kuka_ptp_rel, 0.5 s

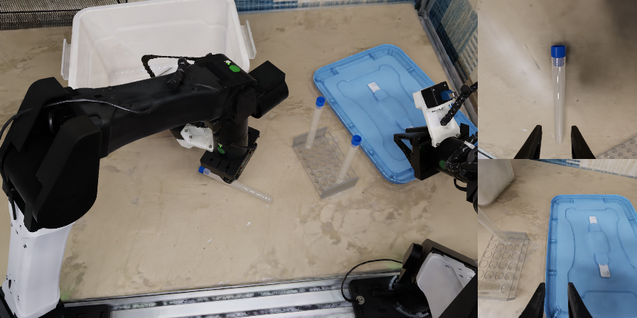R joints -34 49 24 -23 -43 -37, 252 -338 117, 78 28 -56, 34 -94 0, 24. L joints -53 120 98 -66 -1 -111, 242 -21 61, 0 0 -100, 84 -54 0, 30. Camera -119 -1 714, 51 -5 -86, -9 -100 0

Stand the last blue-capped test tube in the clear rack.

R: GRIP(24.2)
L: PTP_REL {A1 0.25, A2 1.55, A3 -3.24, A4 4.84, A5 0.04, A6 0.07}
L: GRIP(30.5)
